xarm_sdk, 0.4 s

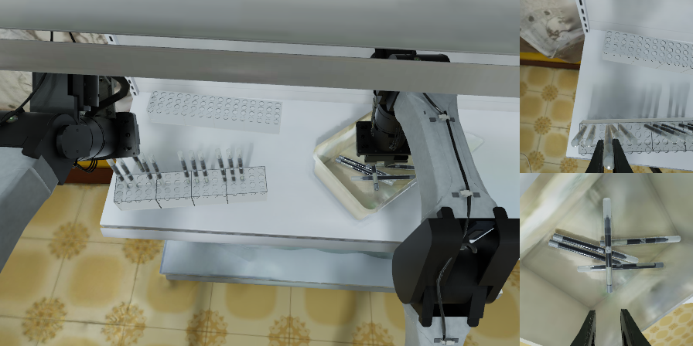R 476 -226 100, 4 -14 -99, -3 -99 14, 25. L 445 236 191, 56 5 -83, 13 -99 2, 9. Camera 120 -18 711, 46 3 -89, 6 -100 0
right.set_servo_cartesian([476.3, -226.0, 99.7, 171.9, -2.5, -1.1])
right.set_gripper_position(229)
left.set_servo_cartesian([444.5, 235.9, 191.1, 178.5, -34.1, 8.2])
left.set_gripper_position(86)

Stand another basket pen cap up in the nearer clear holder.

right.set_servo_cartesian([473.7, -233.7, 89.4, 170.2, -1.1, 0.3])
right.set_gripper_position(236)
left.set_servo_cartesian([439.1, 242.2, 191.2, 179.9, -33.0, 7.9])
left.set_gripper_position(13)
